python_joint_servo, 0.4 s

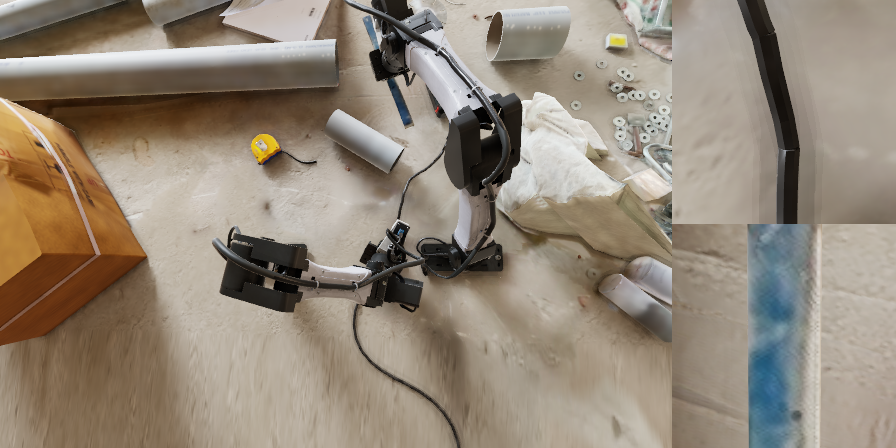R joints 23 122 105 -51 4 3, 467 -66 106, 37 9 -93, 32 -95 3, 24. L joints -102 104 50 -29 -38 -72, 39 -68 14, 59 -24 -77, -44 -90 -6, 7. Camera -10 -12 849, 12 10 -99, 1 -100 -10
right.servo_j([0.394, 2.132, 1.826, -0.891, 0.065, 0.049])
right.gripper.move(0.024)
left.servo_j([-1.781, 1.814, 0.872, -0.503, -0.669, -1.257])
left.gripper.move(0.007)

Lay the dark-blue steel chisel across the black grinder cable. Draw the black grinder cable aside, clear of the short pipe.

right.servo_j([0.389, 2.064, 1.816, -0.886, 0.033, 0.037])
right.gripper.move(0.000)
left.servo_j([-1.808, 1.811, 0.897, -0.495, -0.663, -1.273])
left.gripper.move(0.000)
